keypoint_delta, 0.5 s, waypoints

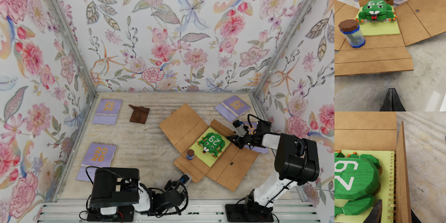R 358 828 507, -61 59 53, 67 2 74, 26. L 94 854 255, 66 46 59, 66 1 -75, 0. Camera 878, 1 77 64, 100 -1 0

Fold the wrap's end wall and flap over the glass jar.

R500500500500500500500500500 L529504519503498499503498499
